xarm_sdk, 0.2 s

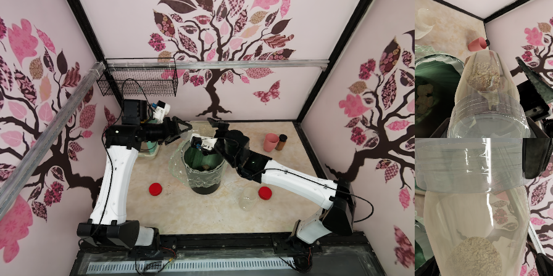R 344 69 366, 84 54 -11, 33 -34 88, 90. L 313 150 399, 43 -78 -45, -20 -57 80, 66. Camera -131 73 881, 65 -1 -76, -2 -100 0
right.set_servo_cartesian([344.4, 69.2, 366.5, 96.8, -27.7, 119.7])
right.set_gripper_position(841)
left.set_servo_cartesian([312.7, 150.3, 399.5, 119.2, -23.9, 16.1])
left.set_gripper_position(610)

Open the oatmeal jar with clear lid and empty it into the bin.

right.set_servo_cartesian([356.6, 78.9, 363.9, 96.5, -27.3, 120.3])
right.set_gripper_position(850)
left.set_servo_cartesian([312.6, 151.3, 398.2, 119.3, -22.5, 16.8])
left.set_gripper_position(233)
